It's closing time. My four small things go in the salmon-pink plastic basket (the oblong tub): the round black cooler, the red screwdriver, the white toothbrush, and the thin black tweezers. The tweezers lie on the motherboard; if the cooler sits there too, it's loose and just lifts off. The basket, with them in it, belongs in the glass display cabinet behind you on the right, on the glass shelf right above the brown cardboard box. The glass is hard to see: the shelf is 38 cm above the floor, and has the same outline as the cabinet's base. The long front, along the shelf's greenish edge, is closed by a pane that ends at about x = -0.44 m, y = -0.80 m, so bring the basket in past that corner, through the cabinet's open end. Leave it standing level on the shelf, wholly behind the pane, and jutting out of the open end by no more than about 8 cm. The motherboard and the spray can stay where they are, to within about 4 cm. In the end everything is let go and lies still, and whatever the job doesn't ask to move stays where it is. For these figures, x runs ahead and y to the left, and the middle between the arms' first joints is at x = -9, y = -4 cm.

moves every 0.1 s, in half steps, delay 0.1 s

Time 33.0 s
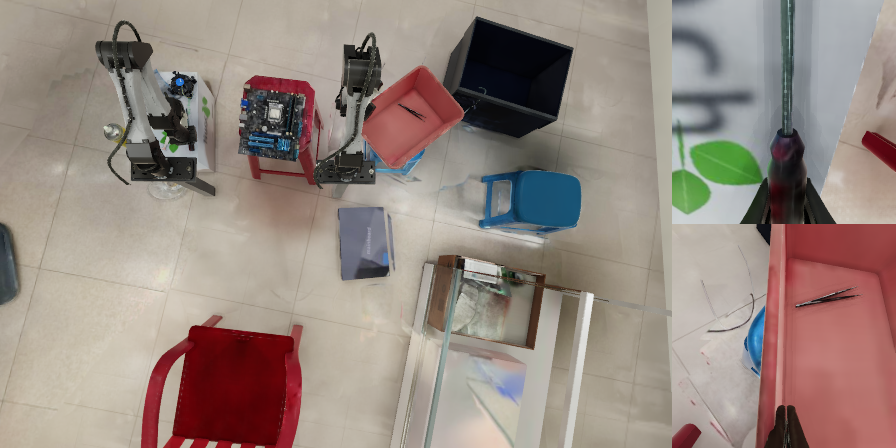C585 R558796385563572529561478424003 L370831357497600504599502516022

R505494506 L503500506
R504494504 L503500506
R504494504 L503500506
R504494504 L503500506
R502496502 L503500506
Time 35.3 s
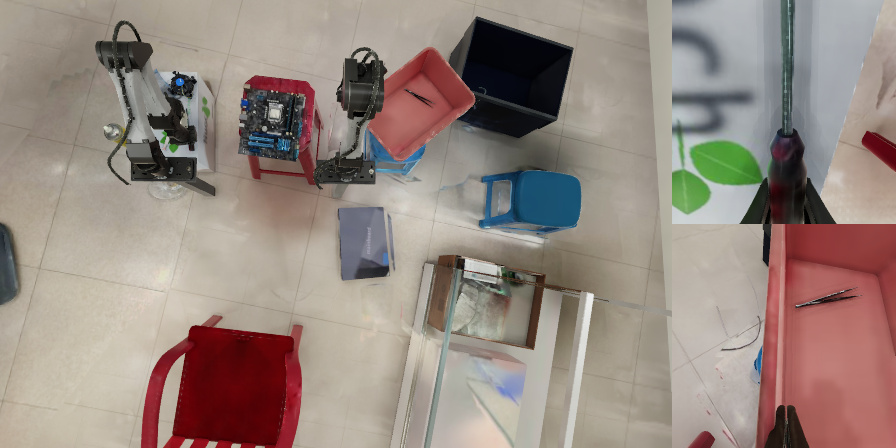C585 R559774389565566538563482425003 L370831357497600504599502516022

R415410479479426496498 L503440506
R403426474478418498498 L499412506
R396440473478416500498 L490386485
R392444473478414500498 L488376463489500505490
R389444474480414502498 L488374459485502508490
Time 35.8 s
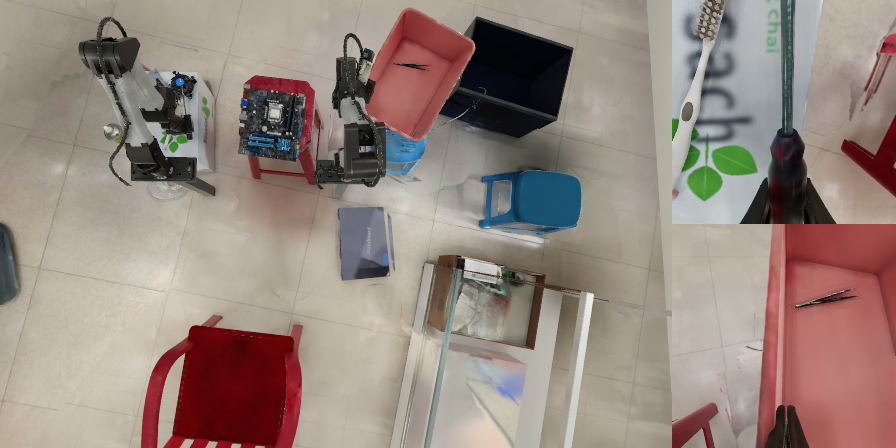C585 R545750387549563560586476455003 L372816366502599515599496514022

R387442474482412502498 L489374459485506508490
R383428479489412505498 L490370465485512508490
R379416481495412507498 L494366464487516507490
R375410481497410506498 L497358470489520509490
R375408477499410508498 L497352474489522509490
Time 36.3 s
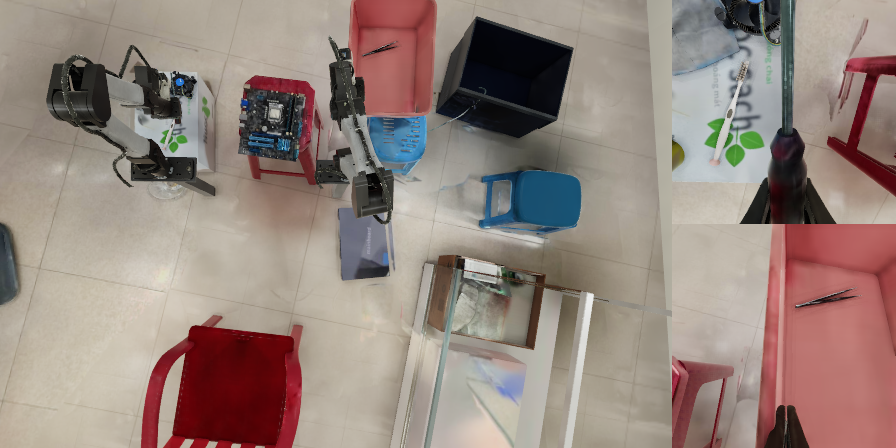C585 R529737380520568570596472500003 L373786372503597525600495507022

R374412471499410508498 L499350476491524511490
R374412467501408510498 L497352476493526511490
R371414462503408512498 L499354476495528513490
R371416458504408514498 L500354478498528514490
R370424452506406517498 L506350485502530516490
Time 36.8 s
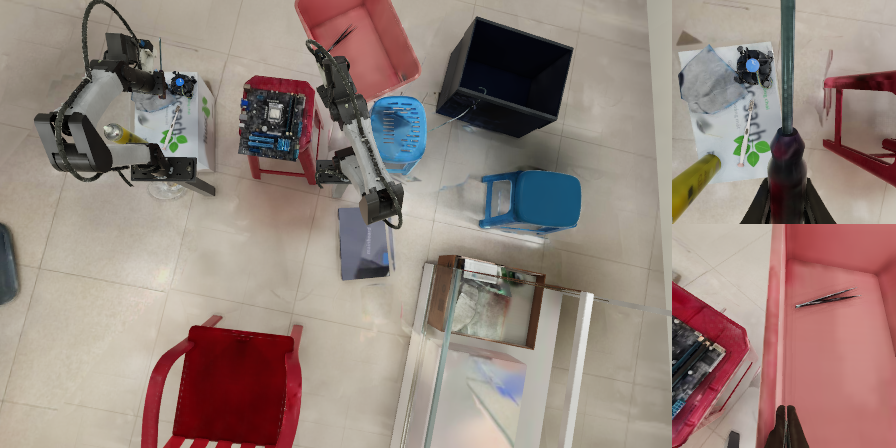C585 R512725373489573568585472544003 L376752380507593535599497490022

R370428448506406519498 L509348489504532518490
R371438444506406519498 L519350492506538519490
R369440440508406521498 L528352495509542523490
R371448440509406523498 L552372498505554532490
R374454437509406523498 L568388501502564538490
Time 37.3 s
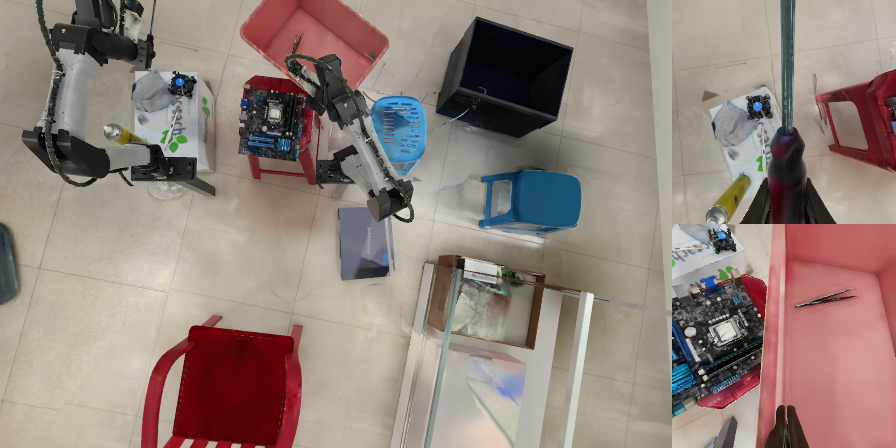C585 R495721362461576552556474579003 L385717386512588546593506463022

R383462438507410525498 L583416503501570546490
R389468440507414527498 L585432505503572550490
R402472446507424531498 L593456506506572554490
R412478451507432531498 L596466512508572555490
R425478460505446532498 L596484516510570553490
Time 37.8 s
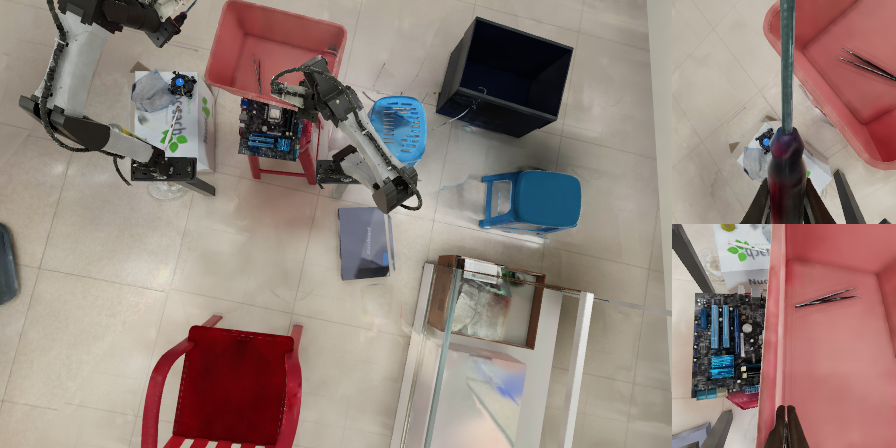C585 R483723353445578530519477595003 L413699392520588543558525422022

R432474469503454532498 L593494520512566551490
R439464478505464532498 L572502516513556547490
R442458484506470534498 L556504514514546541490
R444456486506474534498 L523502510512530533490
R446456486504474534498 L503496510511520527490
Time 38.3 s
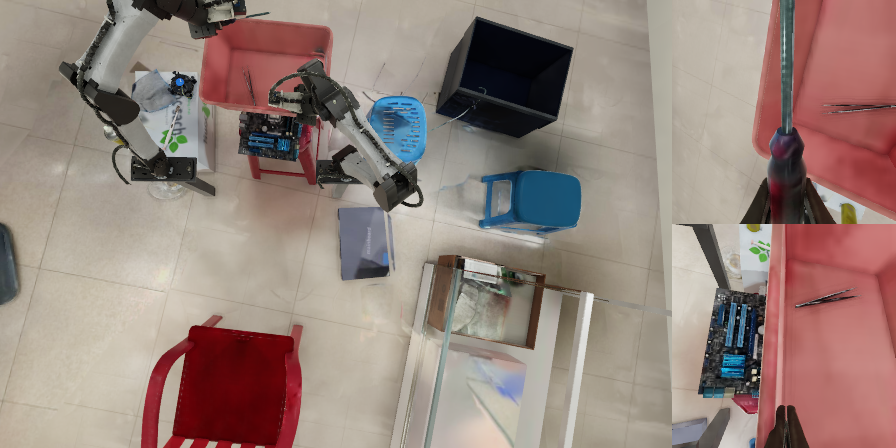C585 R481726350442578523508477597003 L440699395521589540512538408022

R448456486503476532498 L481494508508508521490
R448456486503476532498 L470494505508500517490
R450458485501478532498 L466496502506496515490
R456462487501480528498 L466496502505494513490
R464468486499482524498 L468496501505494511490
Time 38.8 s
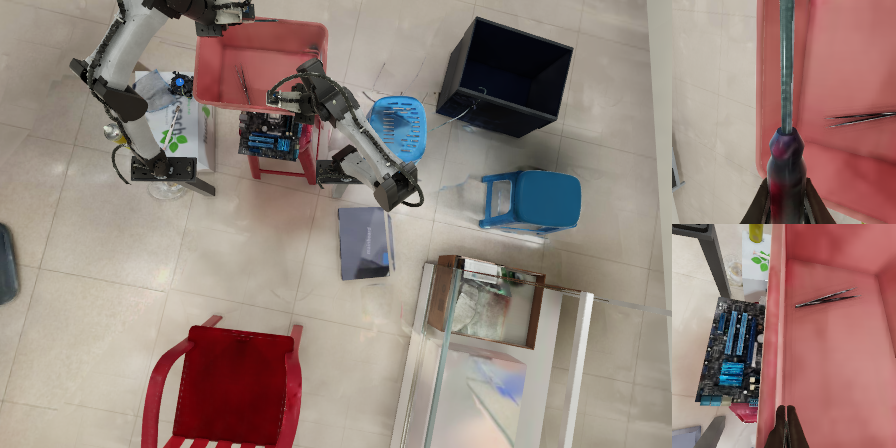C585 R478724350437575523506475597003 L443699396520589540502541409022

R472476485498486518498 L468496503505494511490
R480484484495488513498 L472496501503494510490
R487490487495492509498 L476496501503494508490
R493494489494494505498 L484494498
R497496494 L492494499
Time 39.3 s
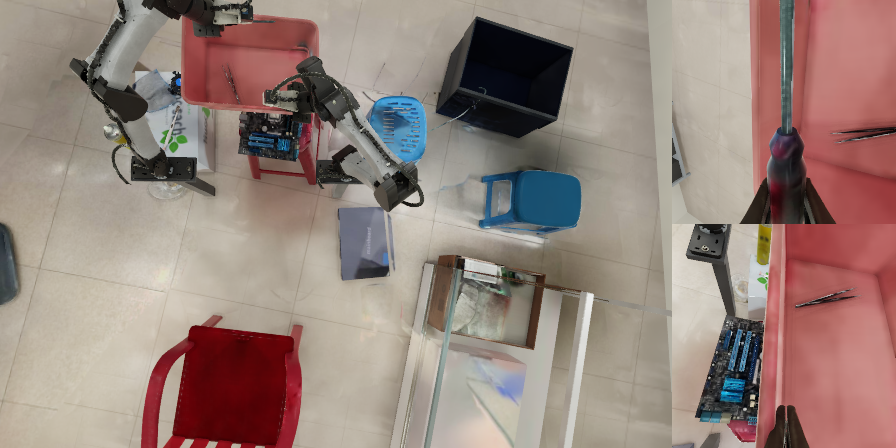C585 R475721349430569519502475597003 L440699396514590542501542409022

L496494498
L498494498
L500496498
hold
hold
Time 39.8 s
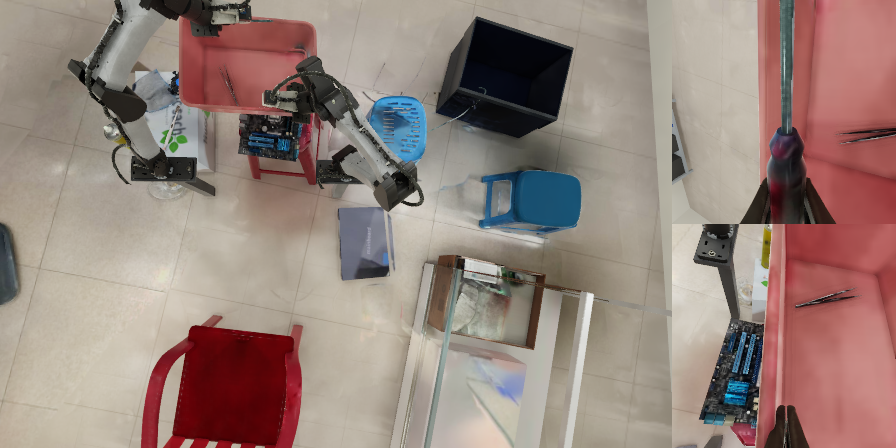C585 R474721348429569517500477597003 L439698396513589543502543410022

hold
hold
hold
hold
hold
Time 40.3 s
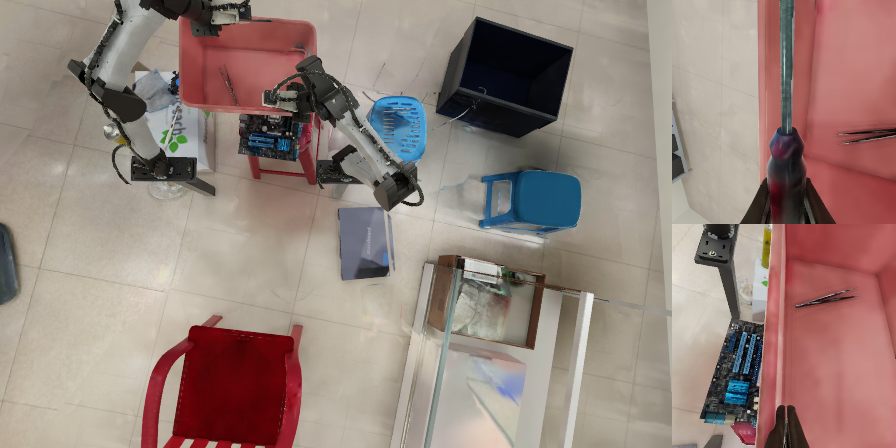C585 R474721348429569517500477597003 L439698396513589543502543410022

hold
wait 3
L508526499496496504490
L516554498491492509490
L523596506488486515490
L530628515486482520490
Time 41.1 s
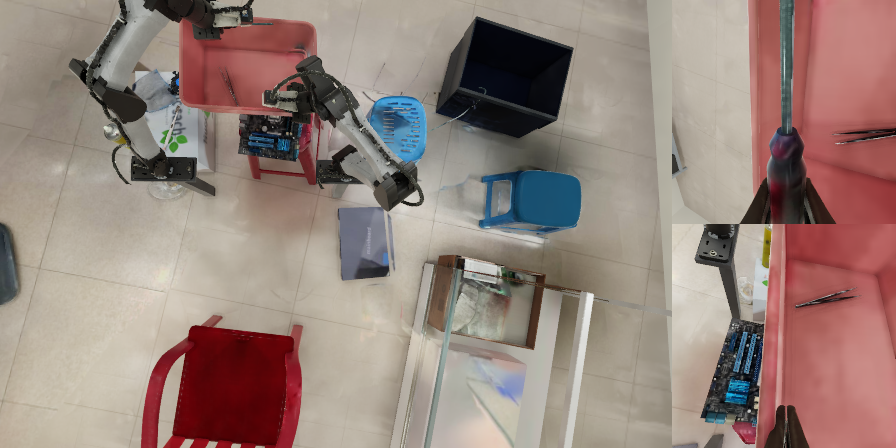C585 R474721348429569516500477597003 L439702395511591540503540408022

L524644519490486515490
L516640518495490509490
L512610517502494502490
L516576520510496495490
L519540524515498490490
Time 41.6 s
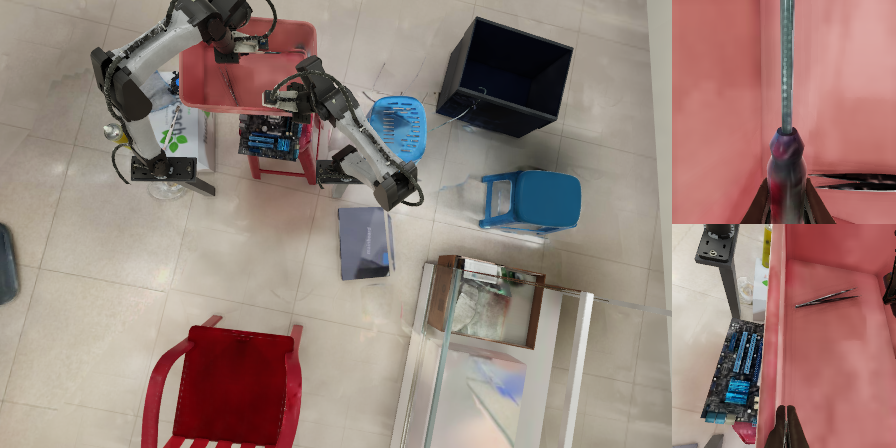C585 R474721348429569516500477597003 L440731394497595530505530405022

L516526520515500490490
L514514517513500493490
L511510513509500493490
L509502511508500495490
L507496507506500497490
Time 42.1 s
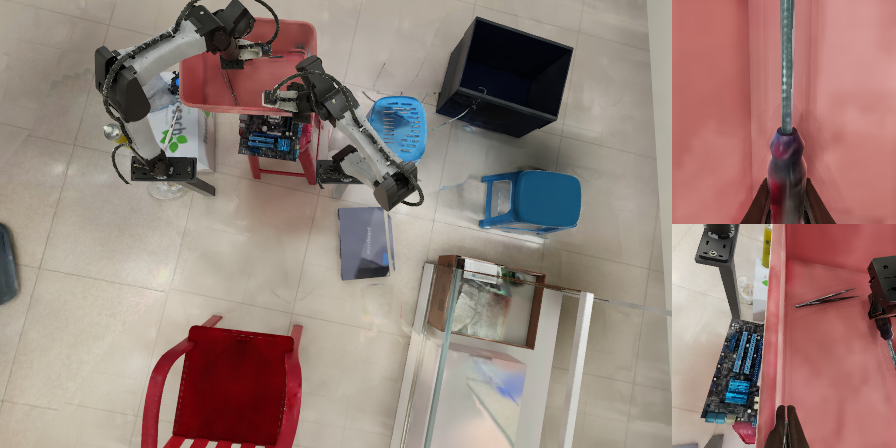C585 R474721348429569516500477597003 L441739396500594533507533406022

L505492506
L502492504
L502492502
L502492502
L502492502
L502492502
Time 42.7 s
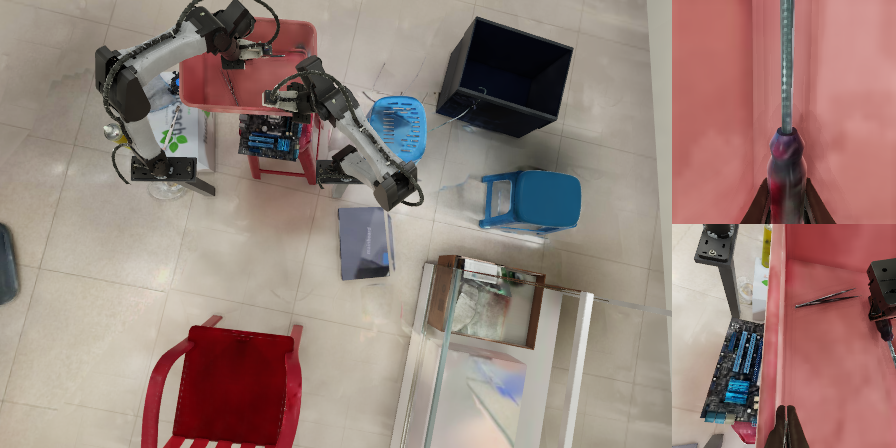C585 R474721348430569517500477597003 L442739396500594534507534406022

L502492502
L500494502
L500494502
L502496502
hold
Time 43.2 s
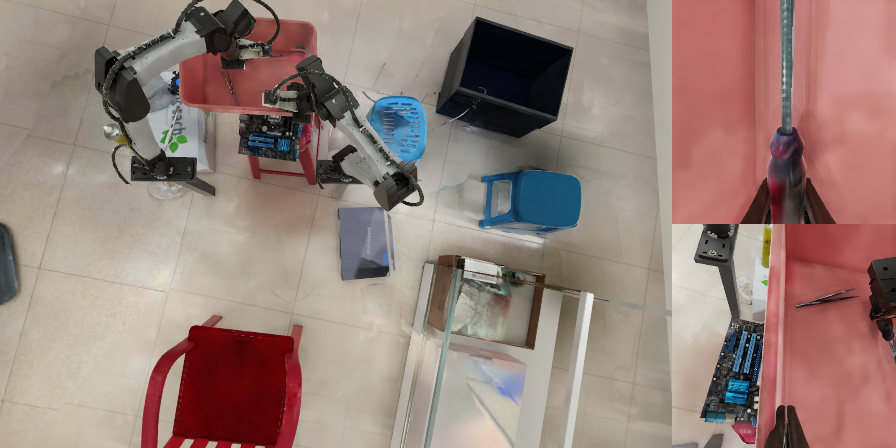C585 R474721348430569517500477597003 L442739396500594535507535407022

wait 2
L502498502500500500514
L502500502500500500513
L500502500500500500511
L498506498
L498506496
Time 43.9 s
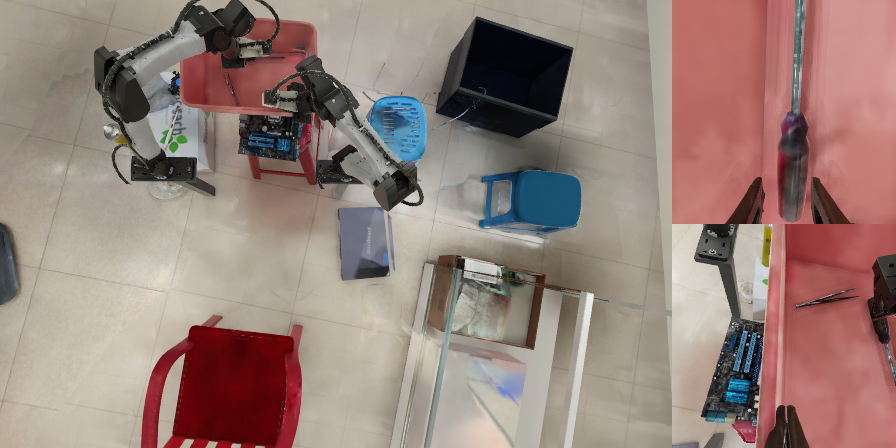C585 R474721348430569516500477597003 L442738397501593536507536407034

L498506496
L498506496
L498506498
L498490498
L498474498
L498434498
L500400498
L479372490498496498500
